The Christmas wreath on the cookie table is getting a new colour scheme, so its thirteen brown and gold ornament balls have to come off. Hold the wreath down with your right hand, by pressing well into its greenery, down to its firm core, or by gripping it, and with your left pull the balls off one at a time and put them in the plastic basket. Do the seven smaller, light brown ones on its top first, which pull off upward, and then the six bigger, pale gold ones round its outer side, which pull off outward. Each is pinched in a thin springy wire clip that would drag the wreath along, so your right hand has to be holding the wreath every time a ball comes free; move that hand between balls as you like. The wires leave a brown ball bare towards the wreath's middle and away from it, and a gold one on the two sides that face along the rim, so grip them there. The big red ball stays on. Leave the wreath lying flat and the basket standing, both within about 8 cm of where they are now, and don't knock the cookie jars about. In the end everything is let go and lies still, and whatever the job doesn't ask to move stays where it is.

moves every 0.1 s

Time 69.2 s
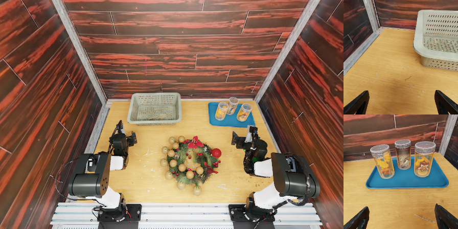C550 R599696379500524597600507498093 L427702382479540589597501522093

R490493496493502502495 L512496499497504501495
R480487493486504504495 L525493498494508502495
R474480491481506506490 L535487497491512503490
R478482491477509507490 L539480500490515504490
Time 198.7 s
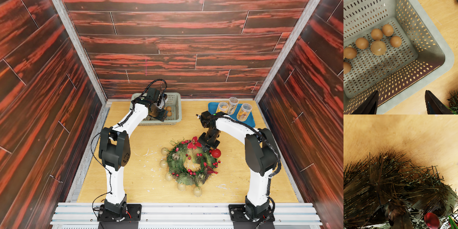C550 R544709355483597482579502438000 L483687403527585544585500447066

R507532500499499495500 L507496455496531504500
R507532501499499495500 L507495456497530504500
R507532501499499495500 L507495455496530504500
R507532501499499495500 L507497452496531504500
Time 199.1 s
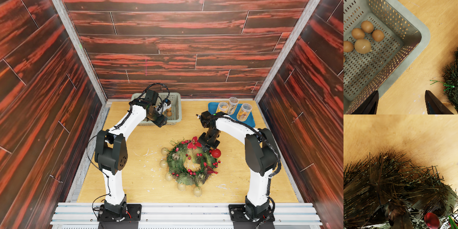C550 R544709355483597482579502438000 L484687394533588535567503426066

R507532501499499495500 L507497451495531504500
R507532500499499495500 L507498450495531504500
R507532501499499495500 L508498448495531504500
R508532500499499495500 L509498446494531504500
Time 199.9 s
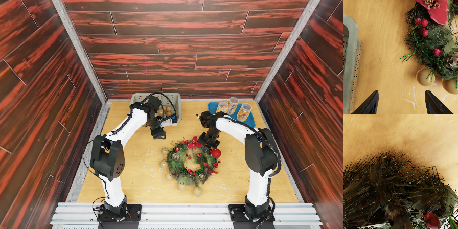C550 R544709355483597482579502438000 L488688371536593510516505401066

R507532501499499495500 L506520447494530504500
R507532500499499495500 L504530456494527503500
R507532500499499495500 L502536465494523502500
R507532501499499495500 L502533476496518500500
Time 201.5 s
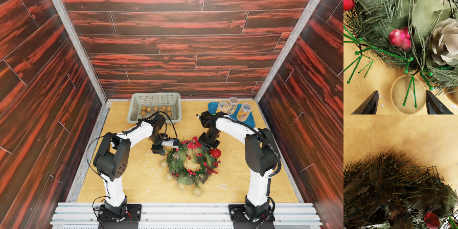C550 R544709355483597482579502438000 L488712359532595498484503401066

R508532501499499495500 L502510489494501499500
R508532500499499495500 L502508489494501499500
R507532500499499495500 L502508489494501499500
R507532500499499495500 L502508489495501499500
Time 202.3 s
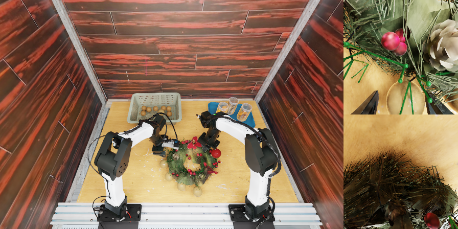C550 R544709355483597482579502438000 L489714358533594495483501402066

R508532501499499495500 L499501496
R507532500499499495500 L499501497
R507532500499499495500 L498500498
R507532501499499495500 L498500498
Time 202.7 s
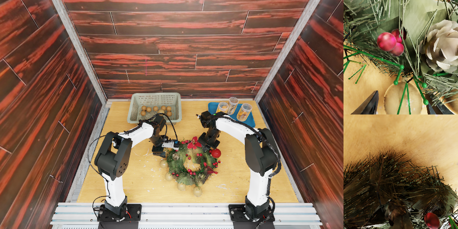C550 R544709355483597482579502438000 L489714357533594494483500402066

R507532501499499495500
R507532500499499495500
R507532501499499495500
R508532500499499495500
R507532500499499495500
R507532500499499495500 L500499501500500500495
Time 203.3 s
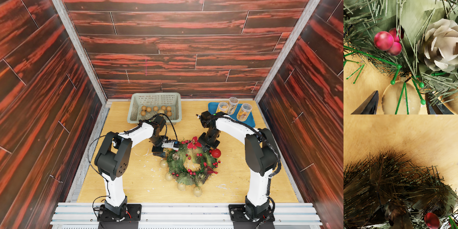C550 R544709355483597482579502438000 L489714357533594494483499402065

R508532500499499495500 L500499501500500500495
R508532500499499495500 L500499501500500500490
R507532501499499495500 L500499502500500500490
R507532501499499495500 L500499502500500500490
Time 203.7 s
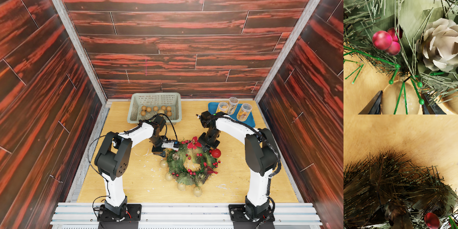C550 R544709355483597482579502438000 L489714356532594493483499402052

R508532500499499495500 L501499502501500500490
R508532501499499495500 L501499501500500500490
R508532500499499494500 L501499501500500500490
R508532501499499494500 L500499501500500500495
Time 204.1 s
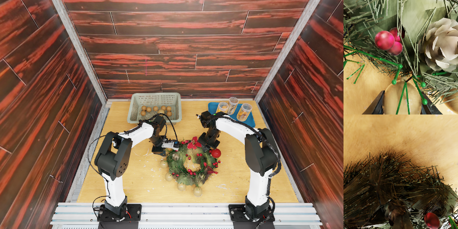C550 R544709355483597482579502438000 L489714357532594494483499402047

R508532501499499495500 L500499501500500500495
R508532501499499495500 L492496503500500500495
R508532501499499494500 L484494505500500500505
R508532500499499494500 L476484507
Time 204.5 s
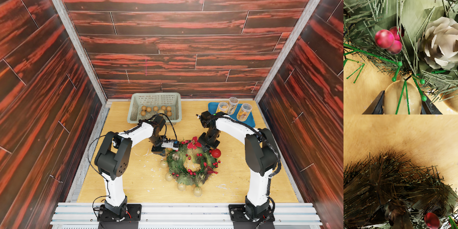C550 R544709355483597482579502438000 L488714357533594492482498402047

R508532501499499495500 L469475510
R508532501499499494500 L473456509502494501500
R508532501499499494500 L486439506505490499500
R508532501499499494500 L493433508506484499500
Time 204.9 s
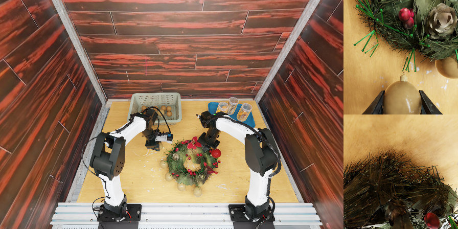C550 R544709355483597482579502438000 L481703361534594495490499400047

R508532501499499494500 L493433513506479499500
R508532501499499494500 L490448524505475499500
R508532501499499494500 L486462531504472500500
R508532501499499494500 L482475537504471500500
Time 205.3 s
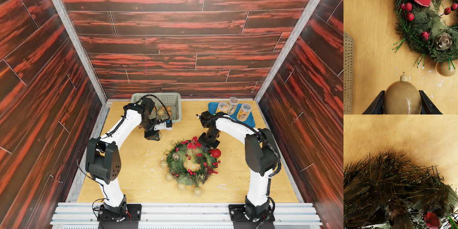C550 R544709355483597482579502438000 L480686369536593508512504401047

R508532501499499494500 L482484542504471500500
R508532501499499494500 L483495545504471500500
R508532501499499494500 L484501548504470500500
R508532501499499494500 L485500551506470500500
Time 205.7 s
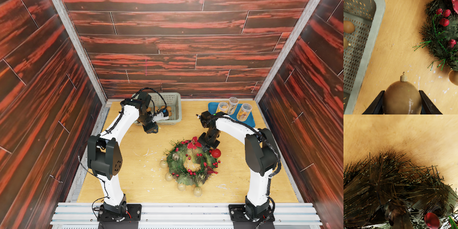C550 R544709355483597482579502438000 L476685379532593517539504408047

R508532501499499494500 L486497554508470500500
R508532501499499494500 L485494556509470500500
R508532501499499494500 L484495556510470500500
R508532501499499494500 L483495557510469500500
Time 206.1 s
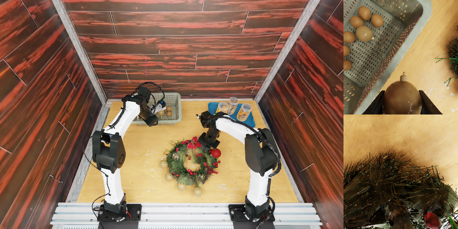C550 R544709355483597482579502438000 L473685393526592528562506422047

R508532501499499494500 L482495557510469500500
R508532501499499494500 L482496558510469500500
R508532501499499494500 L481496559510469500500
R508532501499499494500 L484496544509477500500
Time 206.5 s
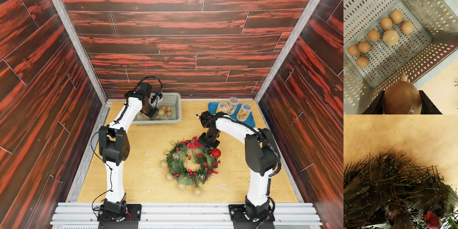C550 R544709355483597482579502438000 L470686407518591538580509441047

R508532501499499494500 L484500543508477500500
R508532501499499494500 L483504543508476500500
R508532501499499494500 L485502541508479501500
R508532501499499494500 L484512539507479501500
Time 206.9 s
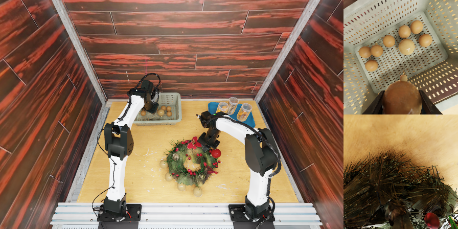C550 R544709355483597482579502438000 L468689417511590543590509457047

R508532501499499494500 L484518539508479501500
R508532501499499494500 L485518540508479501500
R508532501499499494500 L487525538508482501500
R508532501499499494500 L488527536509486501500
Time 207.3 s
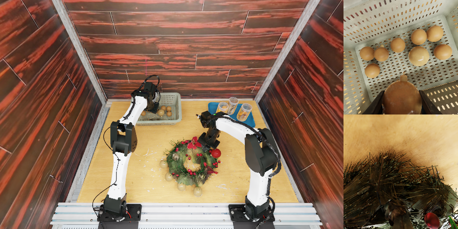C550 R544709355483597482579502438000 L466698425504590544595510472047

R508532501499499494500 L489527531509489501500
R508532501499499494500 L490519527509491502500
R508532501499499494500 L490519524508493502500
R508532501499499494500 L491518522507495502500
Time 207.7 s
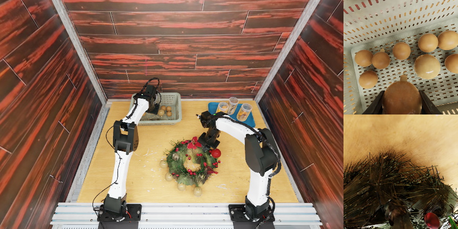C550 R544709355483597482579502438000 L466705429502588547597510478047

R508532501499499494500 L491518520506496502500
R508532501499499494500 L491517518505496502500
R508532501499499494500 L491512516505497502500
R508532501499499494500 L492507516506497502500
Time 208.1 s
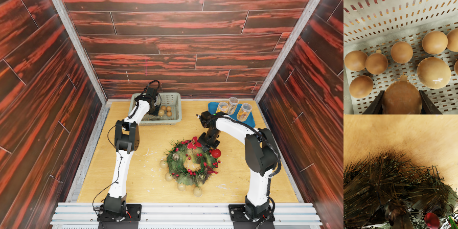C550 R544709355483597482579502438000 L466712431501589546597510478047

R508532500499499494500 L492504517507497502500
R508532501499499494500 L492504518507497502500
R508532501499499494500 L492506517506497502500
R508532501499499494500 L492507517506497502500
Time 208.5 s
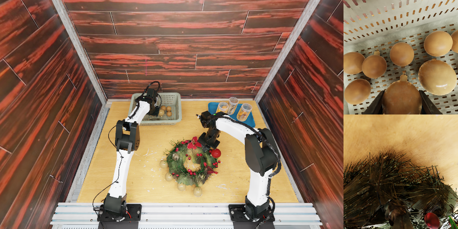C550 R544709355483597482579502438000 L466714432501589546597510478047

R508532501499499494500 L492502516507497502500
R508532501499499494500 L492497516507497502500
R508532501499499494500 L492494515507497502500
R508532501499499494500 L492495514507497502500
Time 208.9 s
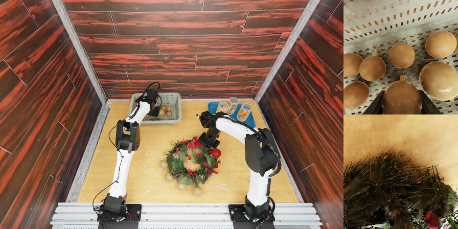C550 R544709355483597482579503438000 L466715432501589546597510478047

R508532501499499494500 L492495514507497502500
R508532501499499494500 L492496513506497502500
R508532501499499494500 L493497511505498502500
R508532501499499494500 L495498508504498502500
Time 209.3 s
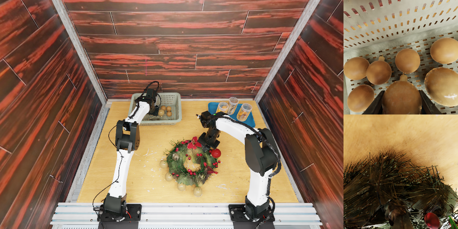C550 R544709355483597482579503438000 L464715435499587550597512481047

R508532501499499494500 L498499505
R508532501499499494500 L500499502
R508532501499499494500
R508532501499499494500 L501502498
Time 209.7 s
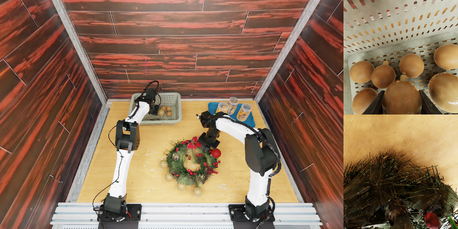C550 R544709355483597482579503438000 L463714436498585552597513482047

R508532501499499494500 L501502497
R508532501499499494500 L501503497
R508532500499499494500 L501502497
R508532501499499494500 L501501497
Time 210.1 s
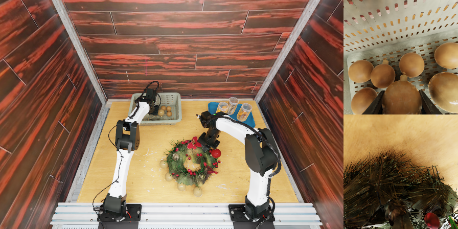C550 R544709355483597482579503438000 L463715436498586552597513482047

R508532501499499494500 L501500498
R508532501499499494500 L502499499
R508532501499499494500 L501497500
R508532501499499494500 L501497501
R508532501499499494500 L501497501
R508532501499499494500 L501497501
R508532501499499494500 L500497501
R508532501499499494500 L500497501
R508532501499499494500 L501497501
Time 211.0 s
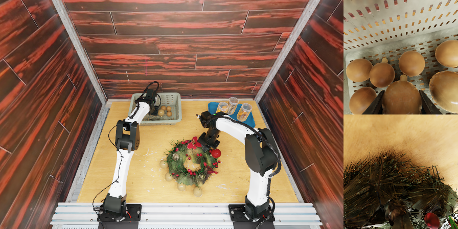C550 R544709355483597482579503438000 L463715436498586551597513482047

R508532500499499494500 L501497500500501499514
R508532501499499494500 L501497501500500499511
R508532501499499494500 L501497500500500499506
R508532501499499494500 L501498500
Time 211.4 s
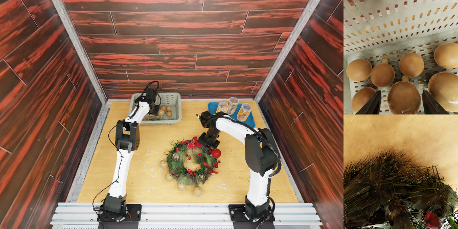C550 R544709355483597482579503438000 L463714436498586552597513482058

R508532501499499494500 L500502499
R508532500499499494500 L500502499
R508532501499499494500 L500492496
R508532500499499494500 L500483493
R508532501499499494500 L501468489501501500500
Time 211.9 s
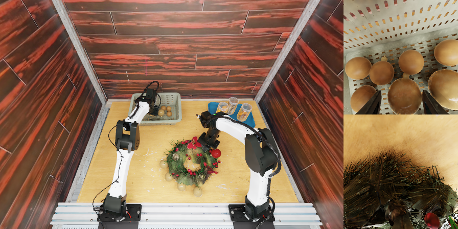C550 R544709355483597482579503438000 L463715435498587550597513482058

R508532501499499494500 L501452486
R508532501499498494500 L502434479503505500508
R508532501499499494500 L503424472502509500508
R508532501499499494500 L506435463499512501505
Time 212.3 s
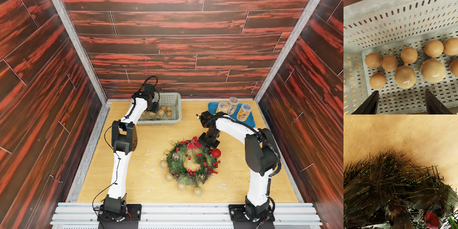C550 R544709355483597482579503438000 L463698430500586551597512479065

R508532501499499494500 L508453457497514501500
R508532500499499494500 L510471452495515502500
R508532501499499494500 L513484450494516502500
R508532501499499494500 L514487451496517501500
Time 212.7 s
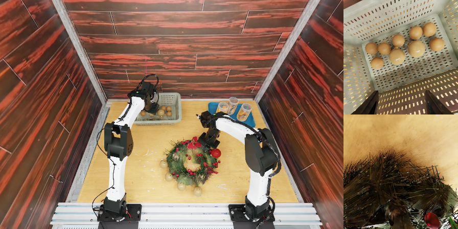C550 R544709355483597482579503438000 L466690416506589546593512466065

R508532501499499494500 L515486452497517501500
R508532501499499494500 L511485468500513500500
R508532501499499494500 L512485471502514500500
R508532500499499494500 L512489466501515500500
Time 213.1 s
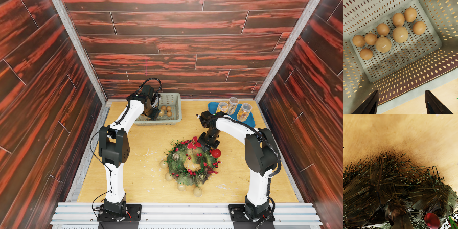C550 R544709355483597482579503438000 L469689404511591541588510454065

R508532501499499494500 L514493456499517500500
R508532501499499494500 L513489469501514499500
R508532500499499494500 L513487470502514499500
R508532501499499494500 L512490467501515499500
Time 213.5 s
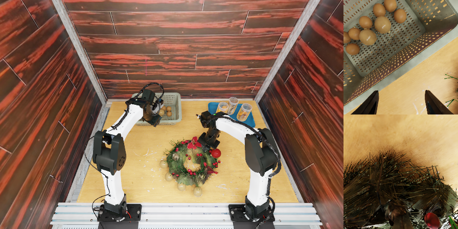C550 R544709355483597482579503438000 L472688393516592537582509443065

R508532501499499494500 L513494457499517500500
R508532500499498494500 L512492468501514499500
R508532501499499494500 L512491467500515499500
R508532501499499494500 L511493463499515499500
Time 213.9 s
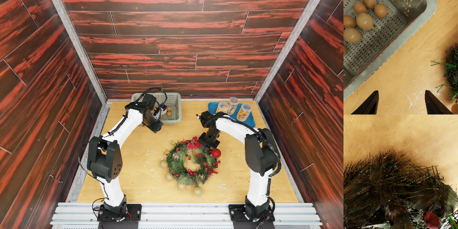C550 R544709355483597482579503438000 L476687383521592533573508433065

R508532501499499494500 L512496454498517500500
R508532501499499494500 L510496463498514500500
R508532501499499494500 L510495462498514500500
R508532500499499494500 L510497460498515500500
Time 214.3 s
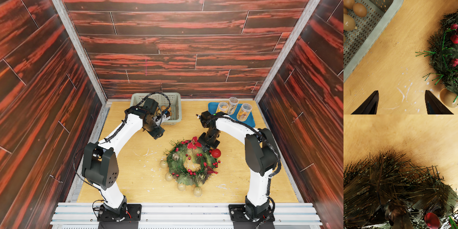C550 R544709355483597482579503438000 L479686373524593528564507423065

R508532501499499494500 L511499451497517500500
R508532501499499494500 L509497461498514500500
R508532501499499494500 L509497462498513499500
R508532500499499494500 L509500460497513499500
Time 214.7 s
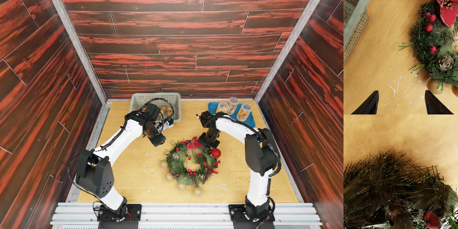C550 R544709355483597482579503438000 L483686362527593523553505416065

R508532500499499494500 L510503451496515500500
R508532501499499494500 L508500462497512500500
R508532501499499494500 L507507464498511500500
R508532501499499494500 L506515464497511500500
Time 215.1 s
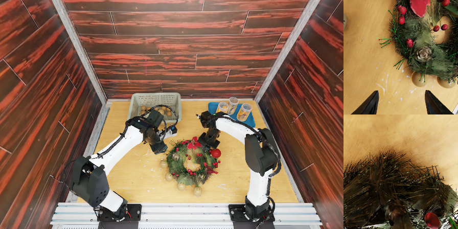C550 R544709355483597482579503438000 L486687350529594517543503410065

R508532500499499494500 L507523459497512500500
R508532501499499494500 L509528468498512499500
R508532501499499494500 L507533480500510497500
R508532500499498494500 L506535489501508497500
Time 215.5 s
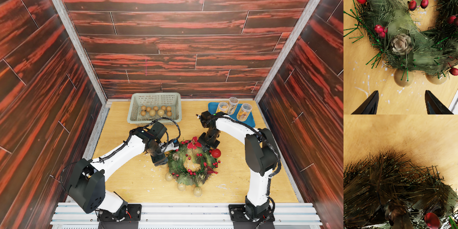C550 R544709355483597482579503438000 L487698339528596508534498406065

R508532500499498494500 L506525494502507497500
R508532501499499494500 L507521499503505496500
R508532500499499494500 L507520501503504496500
R508532501499499494500 L504523499502503497500
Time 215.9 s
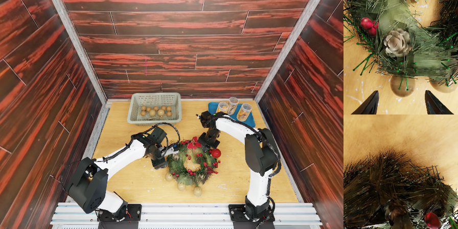C550 R544709355483597482579503438000 L487705339530595510532499405065

R508532501499499494500 L503521499501503498500
R508532500499499494500 L504518499500503499500
R508532500499499494500 L504516499
R508532500499499494500 L503515498
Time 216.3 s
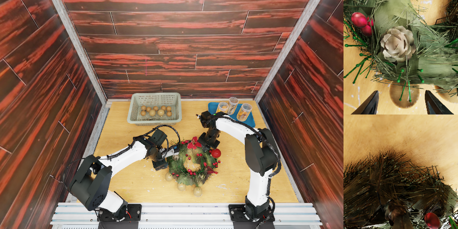C550 R544709355483597482579503438000 L488709340530595510532500405065

R508532501499499494500 L501515496
R508532501499499494500 L500515496
R508532500499499494500 L500515495
R508532500499498494500 L500512495
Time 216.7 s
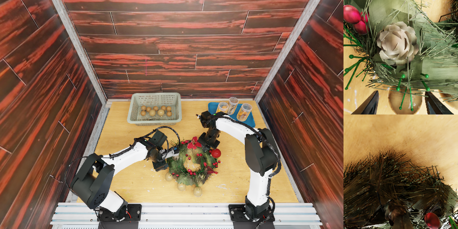C550 R544709355483597482579503438000 L488712340530595510531500405065

R508532501499499494500 L500509495
R508532501499499494500 L501506496
R508532500499499494500 L500506495
R508532500499499494500 L500506495
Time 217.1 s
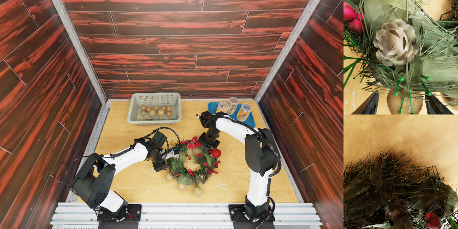C550 R544709355483597482579503438000 L488713339531595510530500405065

R508532500499499494500 L500504496
R508532501499499494500 L501501498
R508532501499498494500 L500500500
R508532500499498494500
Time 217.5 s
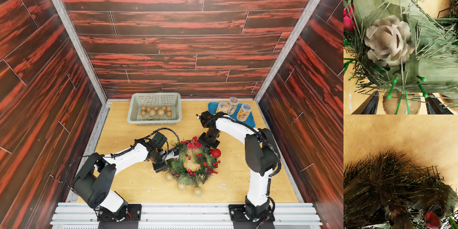C550 R544709355483597482579503438000 L488714338531595509529499404065

R508532500499499494500
R508532501499499494500
R508532500499499494500 L500500500500499500495
R508532501499499494500 L500500500500499500495
R508532501499499494500 L500500500500499500490
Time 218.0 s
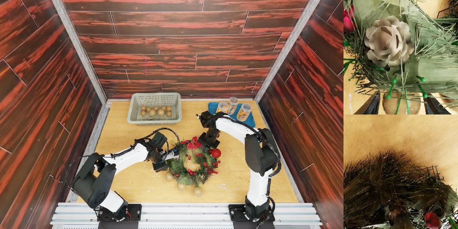C550 R544709355483597482579503438000 L488714338531595509529499404060

R508532500499499494500 L499500500500499500490
R508532500499499494500 L500500500500500500490
R508532500499499494500 L500500500500500500490
R508532501499499494500 L500500500500500500490
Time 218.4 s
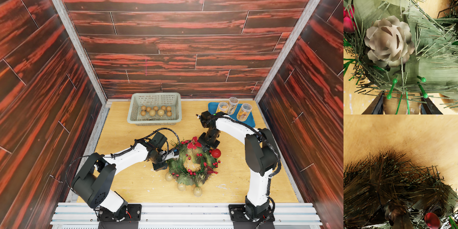C550 R544709355483597482579503438000 L488714338531595509529499404048

R508532501499498494500 L500500500500500500490
R508532500499498494500 L500500500500500500495
R508532501499499494500 L500500500500500500495
R508532501499499494500 L491497498500500500495
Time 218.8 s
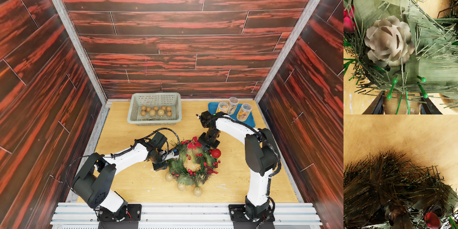C550 R544709355483597482579503438000 L488714338531595509529499404047

R508532501499499494500 L483494497500500500505
R508532501499499494500 L475485494
R508532500499499494500 L468476493
R508532500499499494500 L472457494501496502500
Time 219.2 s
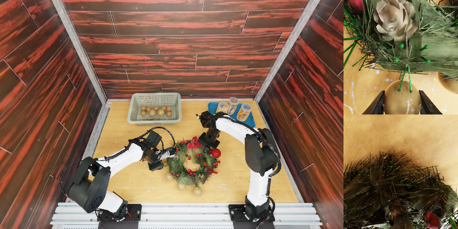C550 R544709355483597482579503438000 L482711338532594508531498405047

R508532500499499494500 L484440496503493500500
R508532500499498494500 L494432509503487499500
R508532501499499494500 L497430521503481499500
R508532500499499494500 L496450530501478500500
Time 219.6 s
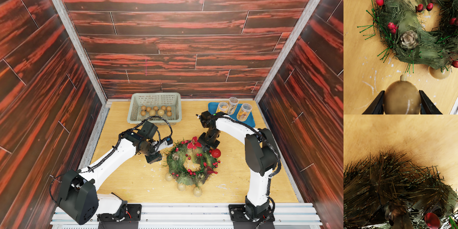C550 R544709355483597482579503438000 L482690343535592518541502409047

R508532501499499494500 L494468534499477501500
R508532501499499494500 L493486533497479502500
R508532501499499494500 L494493537498479501500
R508532500499499494500 L497492543502478500500
